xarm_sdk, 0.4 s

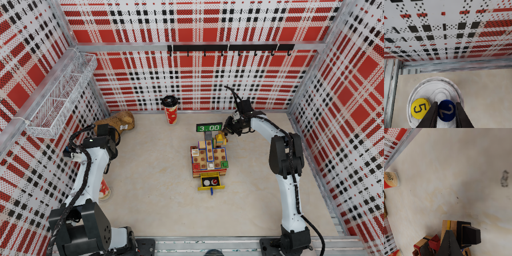R 550 -117 73, 35 52 -78, -22 -76 -61, 0. L 246 464 209, 5 69 -72, 100 -8 -1, 22. Camera -122 57 899, 64 0 -77, -1 -100 -1
right.set_servo_cartesian([549.9, -117.2, 73.3, -141.9, -8.5, -22.8])
right.set_gripper_position(0)
left.set_servo_cartesian([245.7, 463.6, 209.0, -179.0, -43.7, 84.6])
left.set_gripper_position(198)

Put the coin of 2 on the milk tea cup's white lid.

right.set_servo_cartesian([549.9, -117.0, 73.5, -141.9, -8.6, -22.7])
left.set_servo_cartesian([246.6, 464.5, 198.5, -179.2, -44.0, 84.8])
left.set_gripper_position(88)
